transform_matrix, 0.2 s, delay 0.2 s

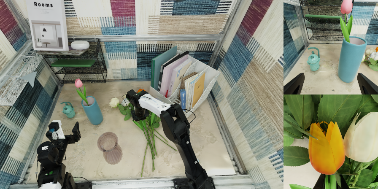R 375 -46 30, 4 -1 -100, 24 -97 2, 20. L 265 324 197, 100 1 -10, 1 -100 0, 92. Camera -109 -34 886, 63 -3 -78, -4 -100 0
right matrix: 0.969 0.242 0.043 0.375 0.243 -0.970 -0.008 -0.046 0.040 0.018 -0.999 0.030; gripper: 0.020
left matrix: 0.096 0.011 0.995 0.265 0.005 -1.000 0.011 0.324 0.995 0.004 -0.096 0.197; gripper: 0.092

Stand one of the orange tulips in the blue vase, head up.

right matrix: 0.966 0.250 0.061 0.378 0.250 -0.968 0.009 -0.043 0.061 0.006 -0.998 0.037
left matrix: 0.096 0.012 0.995 0.265 0.005 -1.000 0.011 0.324 0.995 0.004 -0.096 0.197
